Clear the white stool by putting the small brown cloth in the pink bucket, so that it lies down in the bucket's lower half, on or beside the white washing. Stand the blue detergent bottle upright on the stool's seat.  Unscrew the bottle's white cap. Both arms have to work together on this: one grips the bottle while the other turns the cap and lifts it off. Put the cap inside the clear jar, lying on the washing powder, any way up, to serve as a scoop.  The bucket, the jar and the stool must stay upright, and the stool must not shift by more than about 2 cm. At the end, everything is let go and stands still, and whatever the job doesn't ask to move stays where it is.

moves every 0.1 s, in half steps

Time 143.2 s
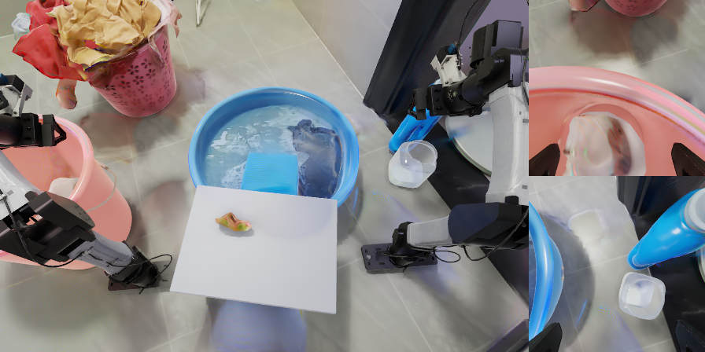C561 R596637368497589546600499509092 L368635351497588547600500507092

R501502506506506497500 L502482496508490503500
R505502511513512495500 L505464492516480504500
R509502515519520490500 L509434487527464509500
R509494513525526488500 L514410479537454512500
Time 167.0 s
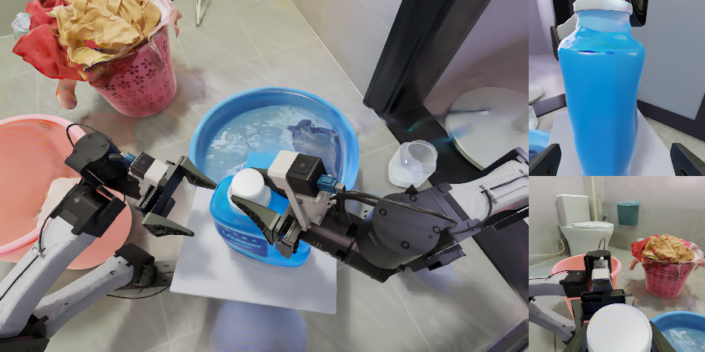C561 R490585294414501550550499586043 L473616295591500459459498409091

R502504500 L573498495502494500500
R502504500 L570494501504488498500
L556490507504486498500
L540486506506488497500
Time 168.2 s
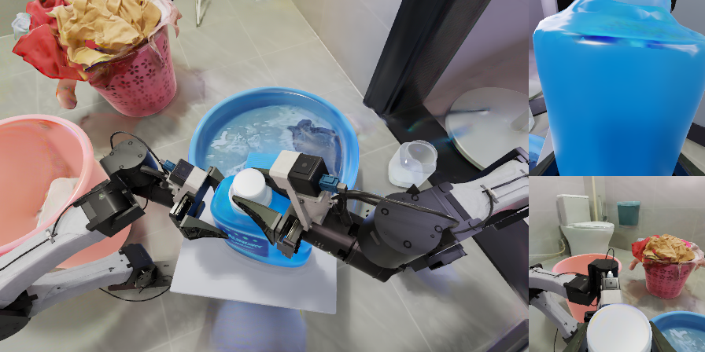C561 R490585294413501550550499587043 L485619294593502463463495407076

L500476498507500495490
L500476498507500493490
L500476498507500493490
L500478498507500495490
L500476498507500495490
L500476498507500493490
R500502498500490500490 L500484500504500496490
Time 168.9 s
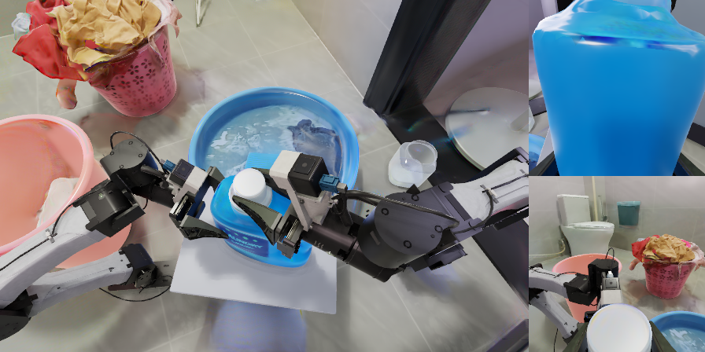C561 R490585294413501550550499587043 L485619294593502463463495407076

R498500496500476500490 L500494500500500500490
R498500496500460500490 L500502500
R499500494500448500490 L500510500
R497498488500440500490 L500510500
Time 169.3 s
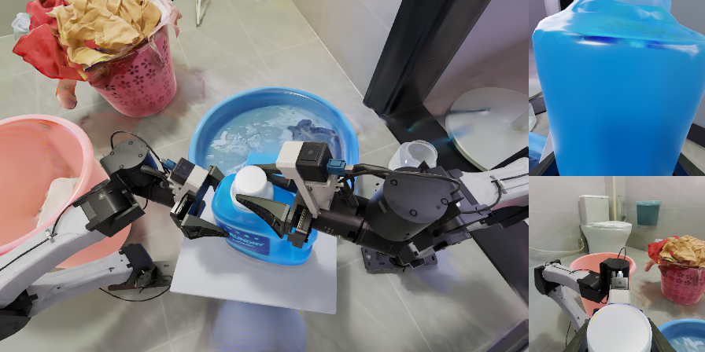C561 R490585295406501533533500594043 L485619295593502464465494407076

R496500483502436500490 L498512498
R494500481502436500490 L498512496
R496500482502436500490 L498512496
R496500482502436500490 L498512496
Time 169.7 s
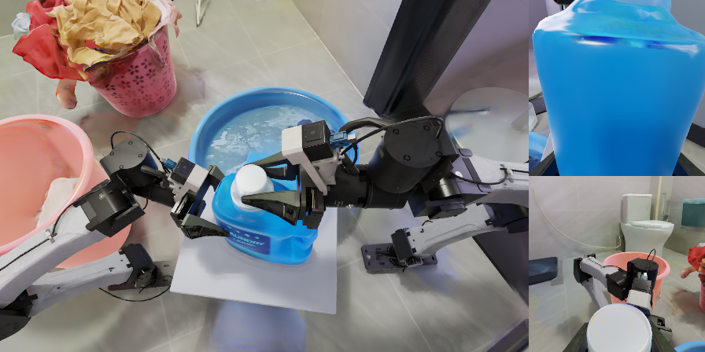C561 R490585294400501501501500600043 L485619295594502465465494407076

R498500482500436500490 L498512496
R498500482500436500490 L498512496
R498500484500436500490 L498512496
R500500484500436498490 L498512496
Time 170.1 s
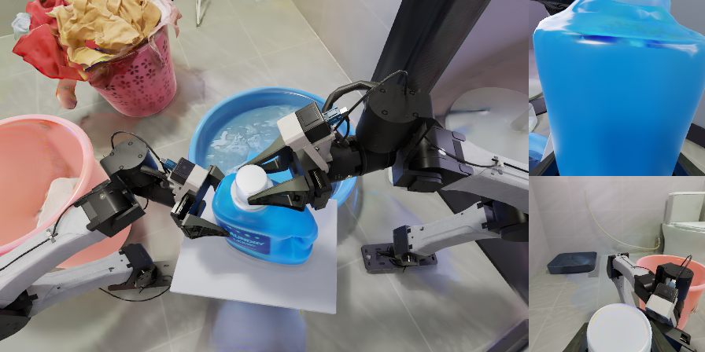C561 R490585293405501469469500595043 L485619295594502465465494407076

R499500486500436498490 L498512496
R501498488498436498490 L498510496
R501498490498438500490 L498510498
R503498492498438500490 L498510498
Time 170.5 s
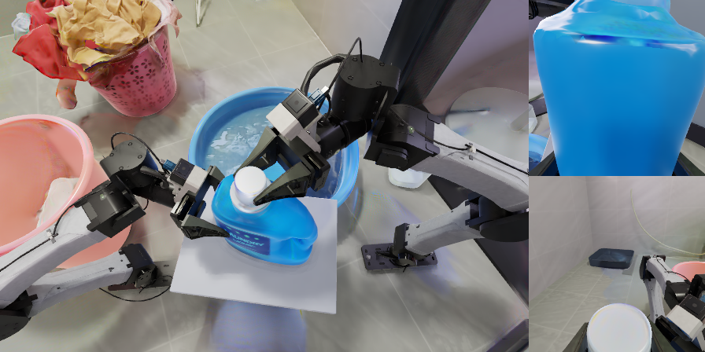C561 R490585292421501439439500579043 L485619295593501464464495407076

R503498492498440498490 L498508498
R503492494498446498490 L498508498
R502486496498450500490 L498508498
R502472498498466500490 L500508498
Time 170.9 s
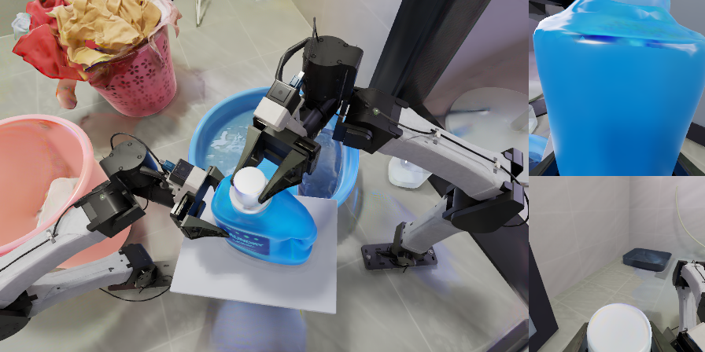C561 R491585291442501418418501558043 L485619295593501464464496407076

R502458500500480500490 L500508498
R500442500500492500490 L500510498
R500430502 L500510498
R500432502 L500510498
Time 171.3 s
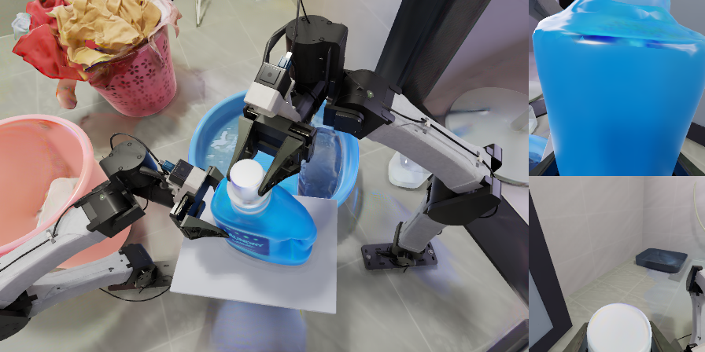C561 R490579290449501414414504551043 L485619295593501464464496407076

R502432502501504506490 L500510498
R502442502503506508490 L500510500
R502452502503506508490 L500510498
R506462501503504510490 L500510500
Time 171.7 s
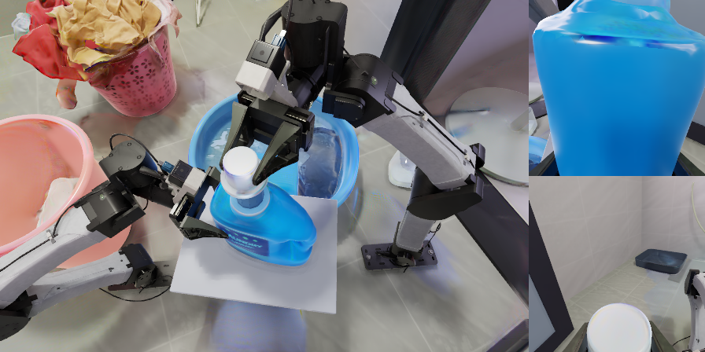C561 R489574291448501414415506552043 L485619294593501463463497407076

R510468497503504510490 L502510502
R515470495503502510490 L502510502496500504490
R515472493503502508490 L502510502495500506490
R515474493503502508490 L502510502495498506490
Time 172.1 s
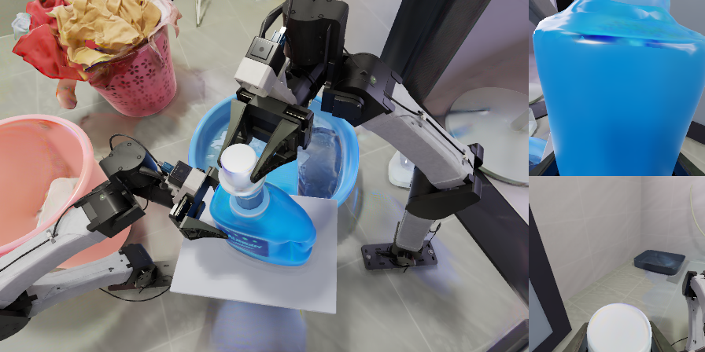C561 R489574292448501415415505552043 L485619294593501463463498407076

R515474493503502508490 L502510502495498506490
R513474493503502508490 L502510502495498506490
R513478493501502506490 L502510504495498506490
R509486495 L502510504493498505490
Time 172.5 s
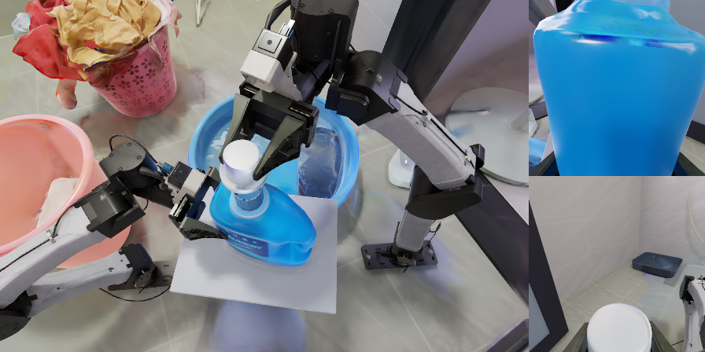C561 R489571292447500415415501553043 L485619294593501463463498407076

R506494497 L502510504493498505490
R507496495 L502510504493498505490
R509496495 L502510504493498505490
R509496495 L502510504493498505490
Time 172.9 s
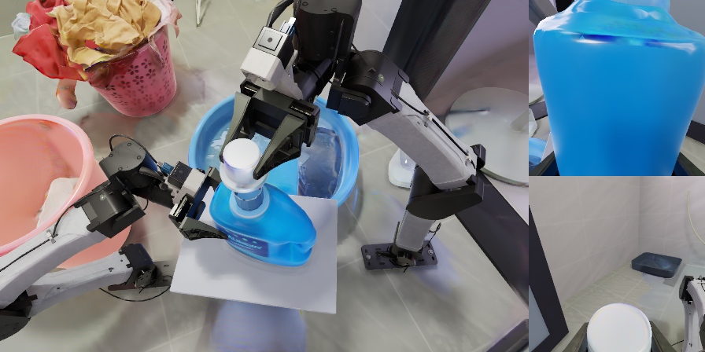C561 R490570291447500415415502553043 L485619294593501463463498407076

R506498497 L502510504493498505490
L502510504493498505490
R494506501 L502510504493498505490
R494508503 L502510504493498505490
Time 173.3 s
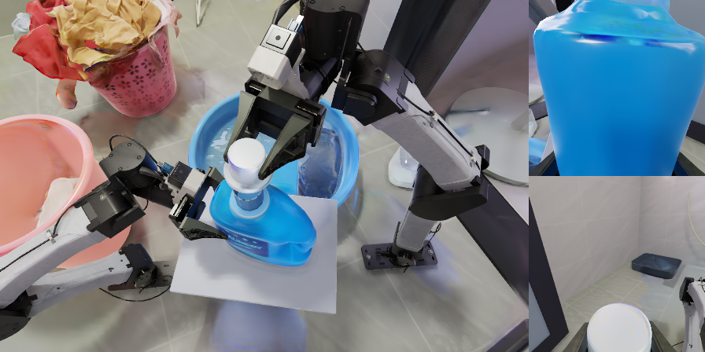C561 R491570291447500415415501553043 L485619294593501463463498407076

R494506501 L502510504493498505490
R494506501 L502510504493498505490
R496502502 L502510504493498505490
R496502502 L502510504493498505490
R496502502 L502510504493498505490
R496502502 L502510504493498505490
R496502502 L502510504493498505490
R496502502 L502510504493498505490
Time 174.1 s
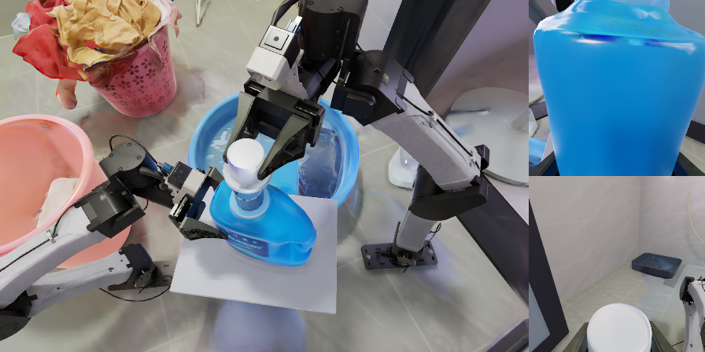C561 R491570291447500415415501553043 L485619294593501463463498407076

R502502524502516498490 L502506502498500504517
R507500549502530498490 L500500500500500500517
R516490584508552503490 L500500502500500500515
R528484601510568505490 L500494504
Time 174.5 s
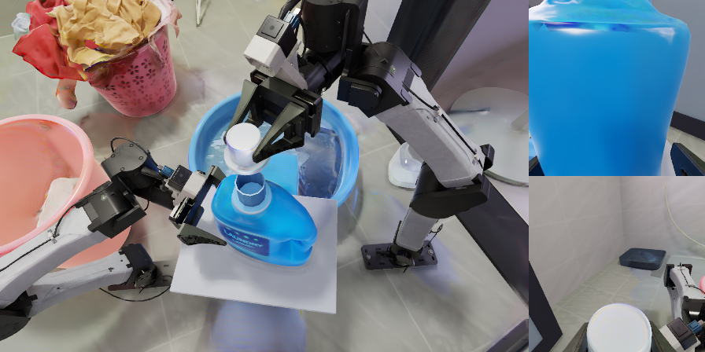C561 R490572301433503426426508567043 L485620293592502461461500408091

R537480612514578503490 L493492509496496502500
R539480618514582501490 L485492513494496501500
R538494630516580500490 L470492517494496501500
R539504636518578496490 L459494524492496503500
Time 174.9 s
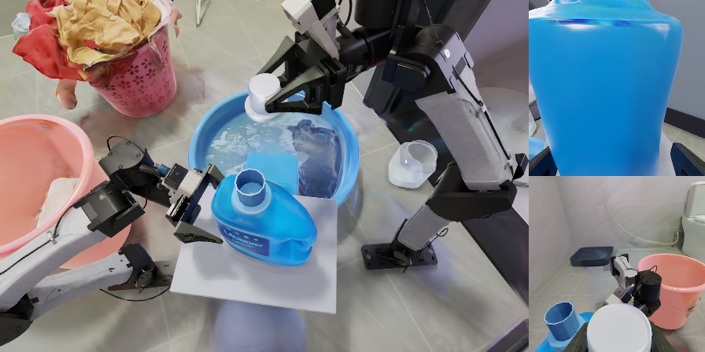C561 R496571321409508460460506592043 L482620295592502461461501408091

R551526638521568488490 L447492527494496501500
R561540637526558484490 L443492527494498501500
R576544632534548481490 L446494521492500503500
R582548625536538479490 L450494513492502503500
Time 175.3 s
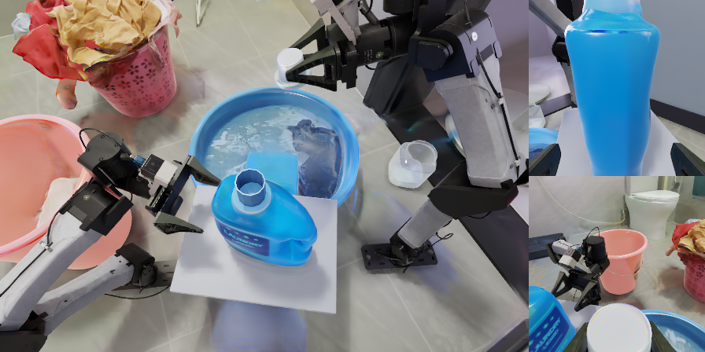C561 R507581345403523493494505600043 L473620299593501462462501407091

R587554621539532476490 L465494509494502503500
R589560619535530473490 L473492505494500503500
R598562612533528471490 L485488505
R607562603531528469490 L491480505
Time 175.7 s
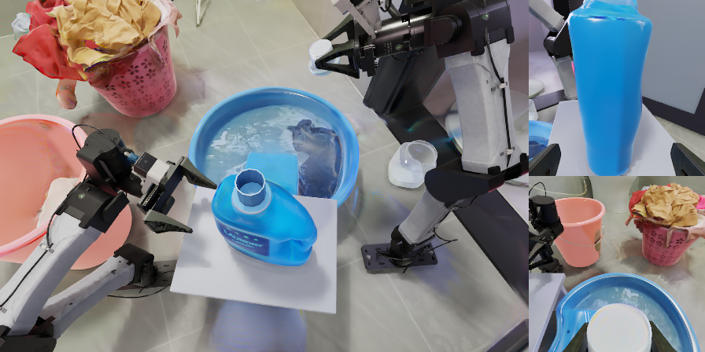C561 R524593365409539515515496599043 L469622299591501459460497409091

R614562591527528466490 L497476508504494498500
R618568584524526464490 L499474510504494498500
R625580576514528461490 L499474510502492500500
R632588571508528459490 L501474512500492500500
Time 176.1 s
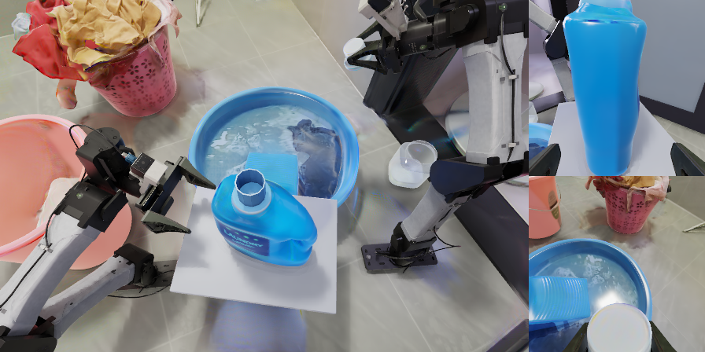C561 R545604380423553535532484594043 L469621299591501459459499409091

R637586558506528460490 L501480510500492500500
R640584548504528460490 L503490510498494502500
R644582532500528460490 L503496508496494504500
R645570518500528460490 L501498506
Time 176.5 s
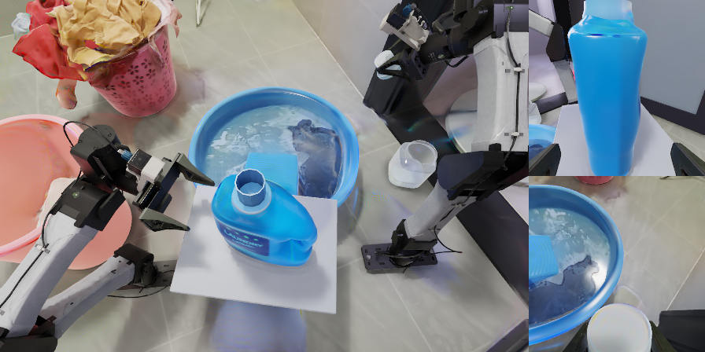C561 R569621389443569545546482587043 L469619300592501461461498408091

R646568504500528462490 L502500504
R647568496498528462490
R646570484492528463490
R645572476490528463490
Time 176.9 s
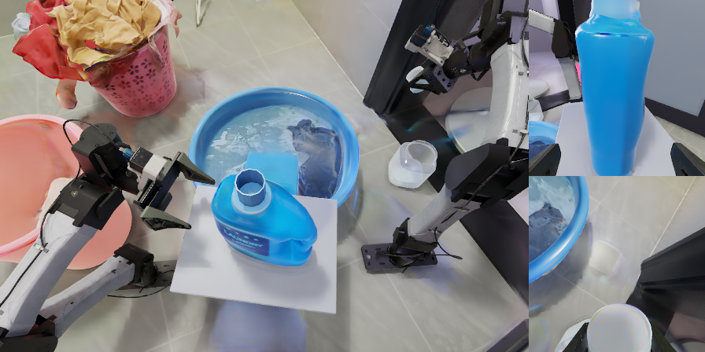C561 R595635390466581548558478578043 L469619301593501462462497407091

R644574466485530464490
R641574455483530466490
R638574445481530468490
R635574437479530470490
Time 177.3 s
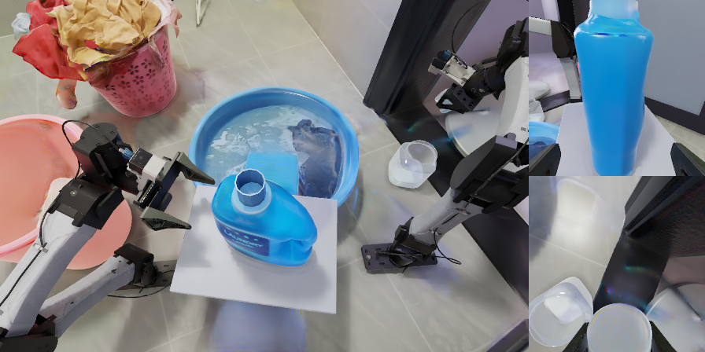C561 R619650385488590543569477568043 L469619300593501462462499407091

R630574426475530471490
R626576420474530473490
R619578415472528477490
R611584410470528481490
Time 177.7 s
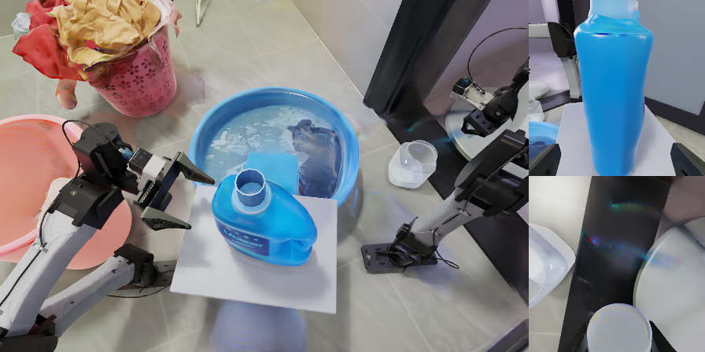C561 R638662374504595531578477559043 L469619300593501462462499407091

R592598419465520491490
R576620425462514500490
R550642445461504512490
R530648457462498518490
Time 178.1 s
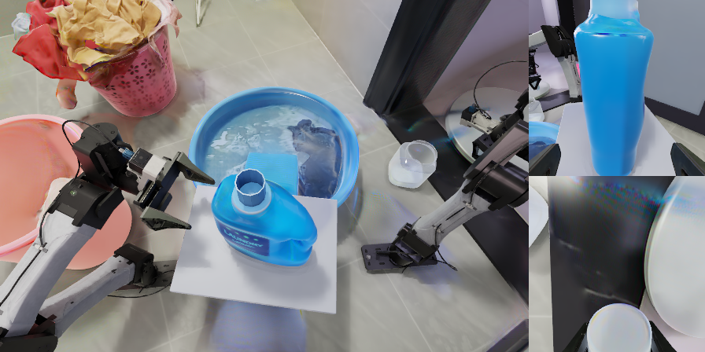C561 R653683362508599510584488553043 L469619300593501462462498407091

R513634471472494517490
R504620478478492516490
R498592484487494511490
R497574488493494507490
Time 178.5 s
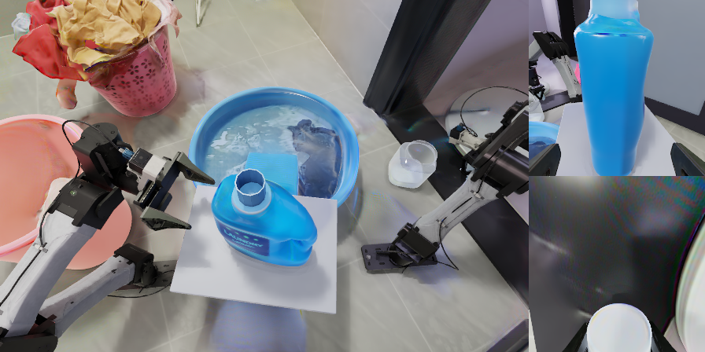C561 R655701361501600500584499555043 L469619300593501462462498407091

R495554487495496506490
R493542489495496506490
R493532489496498504490
R493526489
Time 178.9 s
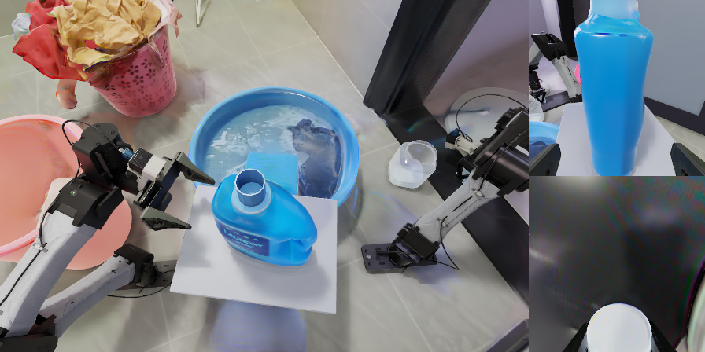C561 R655706360501600500583499555043 L469619300593501462462498407091

R493520489
R493516491498498504490
R493514491497498506490
R493516491497498506490
R493514491
R493514491
R493514491
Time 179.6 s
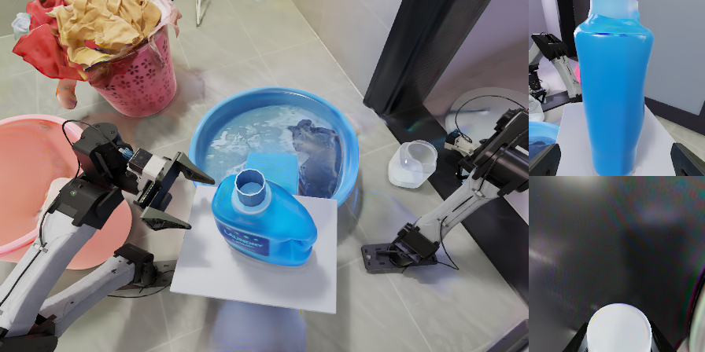C561 R655706360501600500583499556043 L469619300593501462462498407091

R493514491
R493514491
R493514493
R496508496498500502536
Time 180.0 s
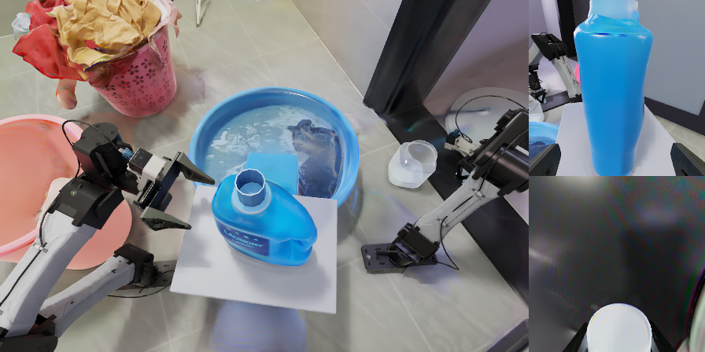C561 R655707360501600500583499556046 L469619300593501462462498407091

R498502500500500500536
R500496500500524500529
R505482507502546496500
R507474507502580496500
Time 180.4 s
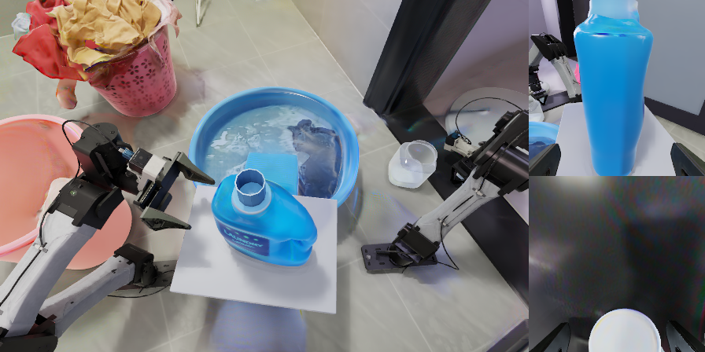C561 R654708359499600499589502546078 L469619300593501462462498407091

R509468507502604496500
R511462509502620496500
R517456514505630492500
R523452516505634490500
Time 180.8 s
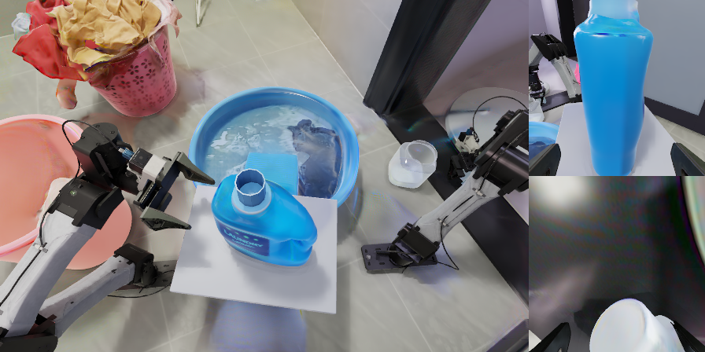C561 R653707357496600496600503493078 L469619300593501462462498407091

R523450516505638490500
R522448518505632488500
R522448518505628488500
R520452518507604489500
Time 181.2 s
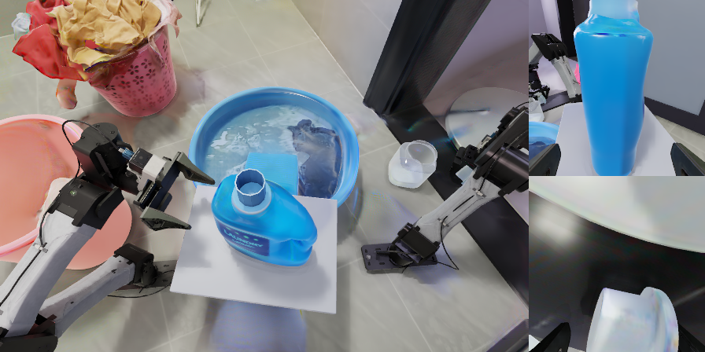C561 R653705357495600495577500437078 L469619300593501462462498407091

R522454520507582489500
R520456518509552489500
R520458520509532489500
R520460520509518489500
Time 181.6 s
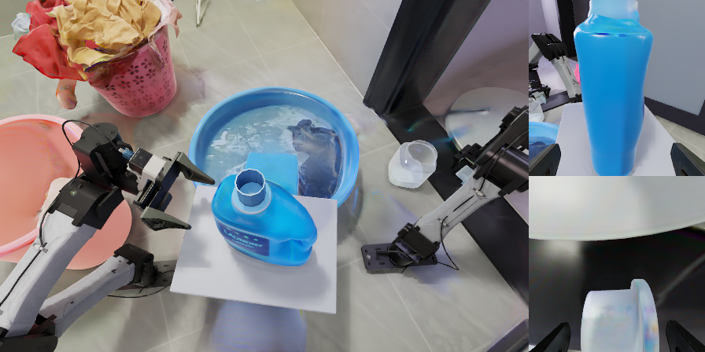C561 R653704357495600495559499419078 L469619300593501462462498407091

R520460520509510489500
R520460520509506489500
R520460520509504489500
R514466517509504491500
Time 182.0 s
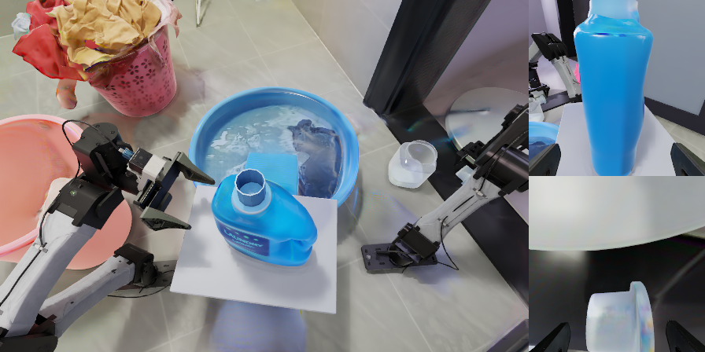C561 R655702358497600497556499417078 L469619300593501462462498407091

R509472511507502493500
R503480506505500494500
R502488504
R500496502
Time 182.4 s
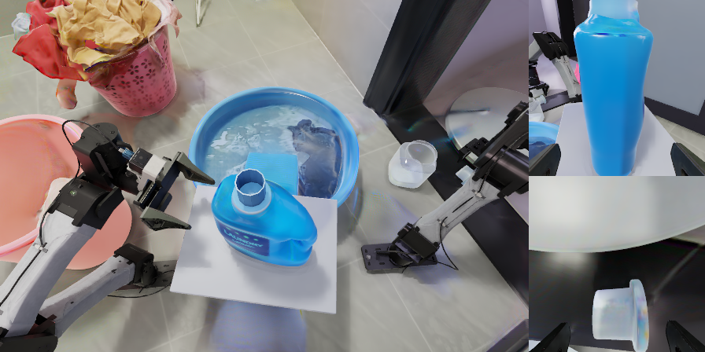C561 R656700359500600499556500417078 L469619300593501462462498407091

hold
hold
R500500500500502500478
R498502500500502500478
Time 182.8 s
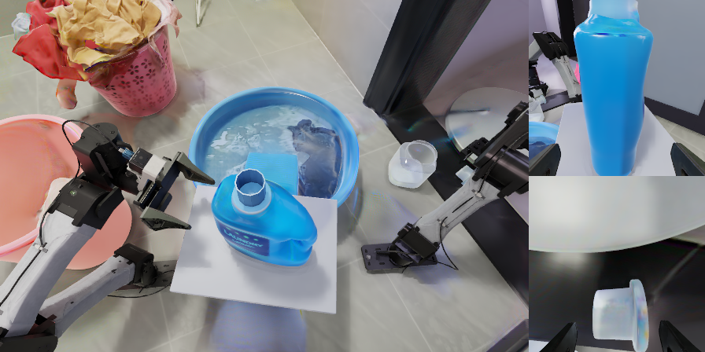C561 R656699359500600499555500417062 L469619300593501462462498407091

R498502500500502502460
R498502500500502502460
R500502500500502500460
R500502500500500500461
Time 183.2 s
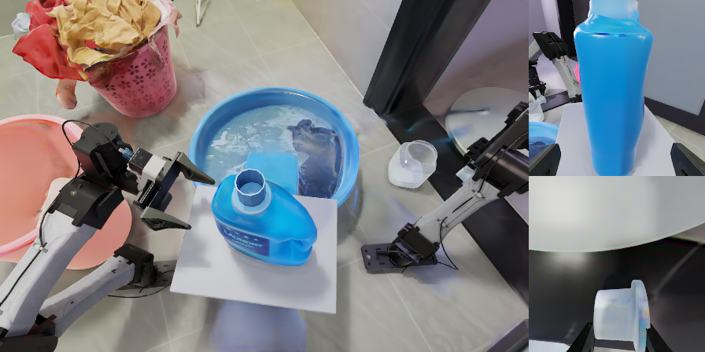C561 R656699359500600499555500416039 L469619300593501462462498407091

R500502498500500500461
R498502498500500500461
R496488500
R494472497500498502490
R490444501502492498490
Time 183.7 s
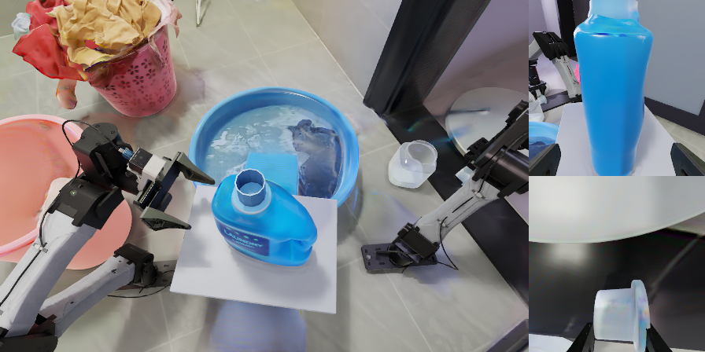C561 R655699358498600497555499416039 L469619300593501462462498407091

R487420507505484494490
R473396509507472493490
R461386512509460493490
R445388513509452493490
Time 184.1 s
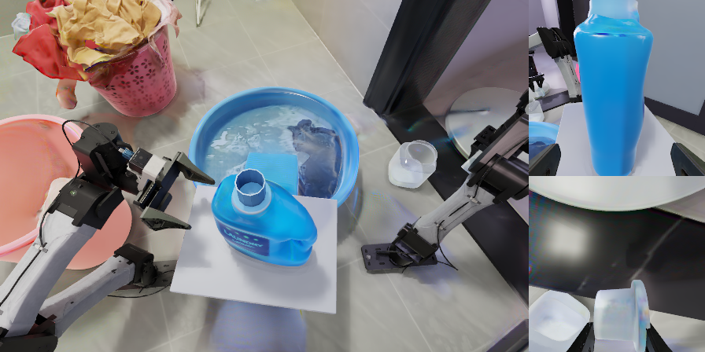C561 R649681357499600499564500423039 L469619300593501462462498407091

R435394512509448493490
R416416512509446495490
R406434513509446495490
R389460509506448497490
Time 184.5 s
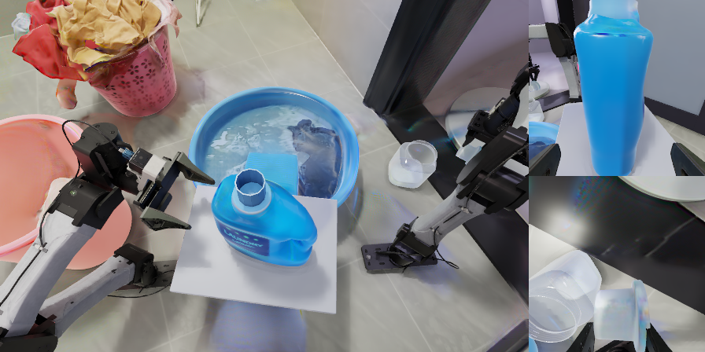C561 R635665359503600504582500443039 L469619300593501462462498407091

R375478506504450498490
R378498496500456502490
R390508491496464504490
R420514492494474503490
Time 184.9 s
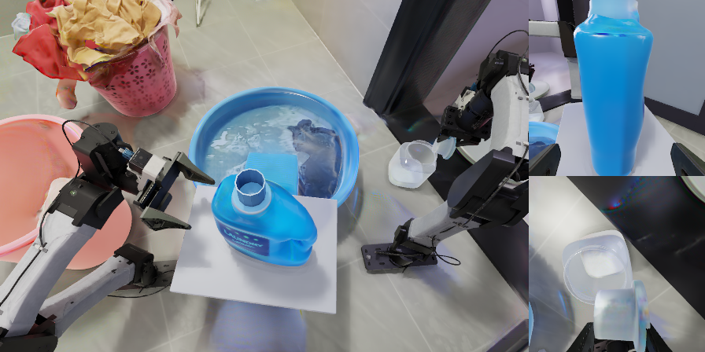C561 R615661360504600508593500464039 L469619300593501462462498407091

R440516492494482503490
R469520491494492503490
R483520490492498503490
R491520491492500503490
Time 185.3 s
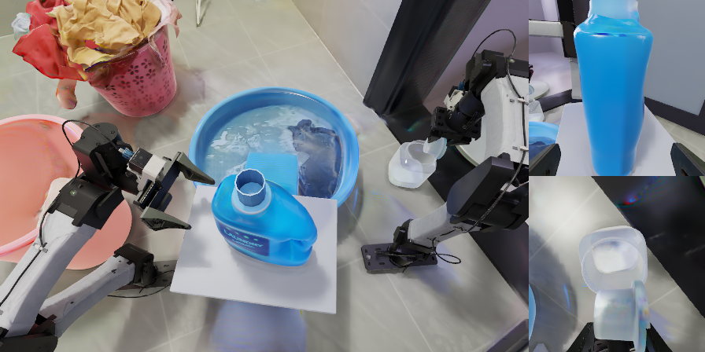C561 R611661360503600508595500469039 L469619300593501462462498407091

R491518493492498503490
R493518493492498501490
R493518493494498501490
R495518493494498501490
